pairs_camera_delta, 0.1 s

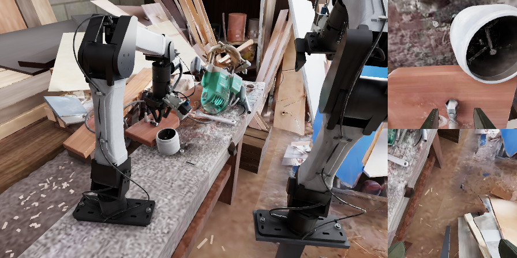R 322 -162 663, 5 47 88, 100 4 -8, 92. L -113 -41 867, -8 81 58, -56 44 -70, 36. Camera 545, 0 -83 -55

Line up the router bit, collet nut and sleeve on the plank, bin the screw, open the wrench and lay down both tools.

R: position x=+0 y=+0 z=+0 rotation rx=+0.1 ry=+0.0 rz=+0.0 | L: position x=+51 y=+10 z=-42 rotation rx=+3.7 ry=-5.4 rz=+3.6 grip=-1
